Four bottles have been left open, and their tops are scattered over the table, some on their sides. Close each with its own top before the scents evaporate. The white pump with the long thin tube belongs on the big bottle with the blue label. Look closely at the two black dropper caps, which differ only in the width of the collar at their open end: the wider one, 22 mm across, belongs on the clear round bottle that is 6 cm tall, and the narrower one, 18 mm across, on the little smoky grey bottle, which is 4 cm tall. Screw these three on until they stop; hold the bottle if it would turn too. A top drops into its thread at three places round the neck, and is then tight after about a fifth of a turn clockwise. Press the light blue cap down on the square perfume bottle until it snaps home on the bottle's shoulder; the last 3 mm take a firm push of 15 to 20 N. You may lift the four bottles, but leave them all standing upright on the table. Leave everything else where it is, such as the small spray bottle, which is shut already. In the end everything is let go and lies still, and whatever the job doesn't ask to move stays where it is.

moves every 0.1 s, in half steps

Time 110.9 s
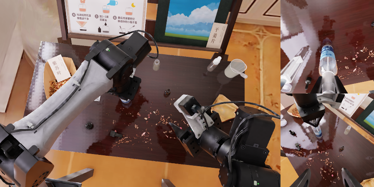C575 R528639273451568554575501567055 L491662295502600500592498462021

L500462500500512500500
L497452496498506502500
L492462491495502505500
L490482487493502507500
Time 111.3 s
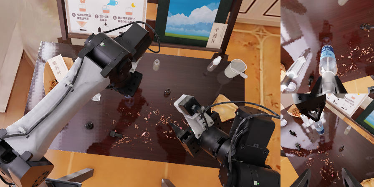C575 R528639273451568554575501567055 L493654297505600504591497458021

L488508486489500510500
L488520488489500510500
L492520491493500507500
L493518495493500507500
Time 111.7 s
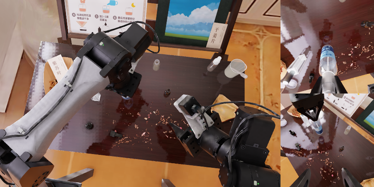C575 R528639273451568554575501567055 L492653296504600502591498458021

L493520495493500507500
L493518495493500505500
L493518495493500505500
L493520495493500507500
L493520493493500507500
L493518495493500505500
L493518495493498505500
L493520495493498507500
L493518493493498507500
L493518495493498505500
L493518495493498505500
R490496502507498503517 L492516487488492502500
R480492503513494508517 L491510481486486498500
